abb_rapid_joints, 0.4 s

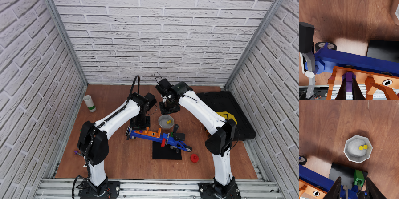R joints 39 119 126 -82 6 23, 360 -39 192, 24 6 -97, 25 -97 0, 39. L joints -36 105 95 -81 1 -38, 268 105 145, -3 -1 -100, 2 -100 1, 8. Camera -115 66 891, 63 -1 -78, 1 -100 2
T_ROB_R: MoveAbsJ [39.0,119.5,125.6,-82.2,6.5,23.5], vmax, fine, tool0;
T_ROB_R: g_MoveTo 38.9;
T_ROB_L: MoveAbsJ [-35.9,104.6,94.5,-80.9,1.4,-37.7], vmax, fine, tool0;
T_ROB_L: g_MoveTo 8.0;

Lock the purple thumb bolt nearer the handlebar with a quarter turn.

T_ROB_R: g_MoveTo 38.7;
T_ROB_L: MoveAbsJ [-35.6,104.6,93.7,-78.5,1.2,-56.2], vmax, fine, tool0;
T_ROB_L: g_MoveTo 0.0;
